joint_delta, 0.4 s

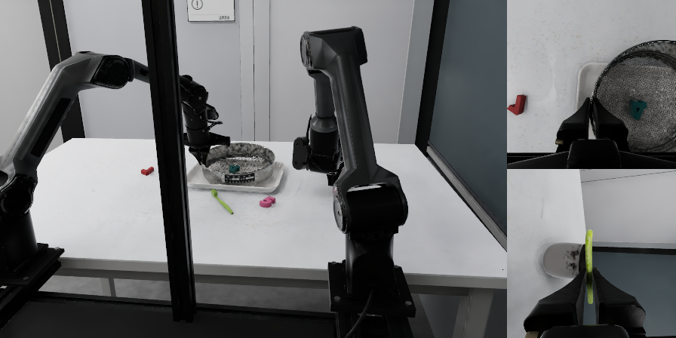R joints 14 124 -42 28 -64 -92, 473 -290 92, 95 -26 -19, 19 -4 98, 8. L joints -28 133 -104 15 46 -46, 491 82 45, 41 1 -91, 1 -100 -1, 6. Camera -580 -208 442, 92 13 -36, 13 -99 -1

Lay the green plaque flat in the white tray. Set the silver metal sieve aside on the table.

R494450503486544501492 L501485484492528512494
